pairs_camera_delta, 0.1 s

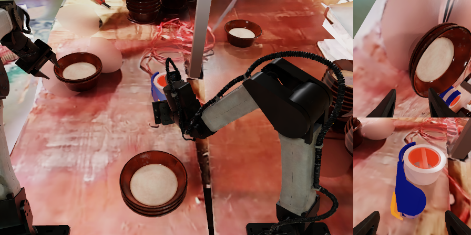R -19 -41 902, -27 -27 92, 95 -20 22, 86. L -404 -151 928, 25 39 89, 60 -78 17, 45. Camera 694, 4 -69 -73

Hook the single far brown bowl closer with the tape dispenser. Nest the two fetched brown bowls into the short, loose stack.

R: position x=-10 y=-2 z=+21 rotation rx=+1.1 ry=-0.3 rz=+1.7 grip=-10 | L: position x=+10 y=+16 z=+33 rotation rx=+0.3 ry=-0.4 rz=-0.3 grip=-3
